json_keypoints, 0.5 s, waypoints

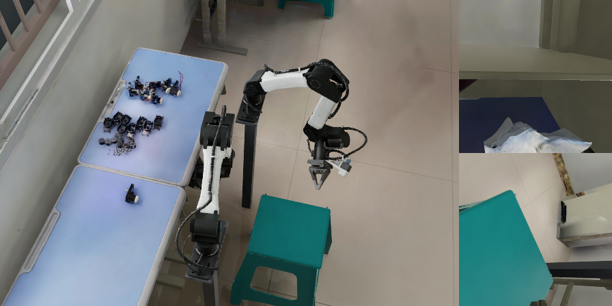R -301 -84 26, -10 89 -44, 38 44 81, 0. L 205 5 56, 96 16 -23, -17 98 -6, 52. Camera -240 968 1605, 15 -57 -81, -97 -25 0
{"right": {"points": [-289.7, -191.0, 79.5, -304.9, -88.4, 18.3, -297.4, -79.6, 34.6]}, "left": {"points": [89.8, -13.6, 82.8, 199.0, 40.3, 53.5, 211.4, -30.2, 58.0]}}

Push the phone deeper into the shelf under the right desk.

{"right": {"points": [-289.6, -191.0, 79.4, -304.8, -88.4, 18.2, -297.3, -79.6, 34.5]}, "left": {"points": [108.6, -8.0, 61.6, 215.0, 52.2, 35.7, 230.4, -15.4, 34.9]}}
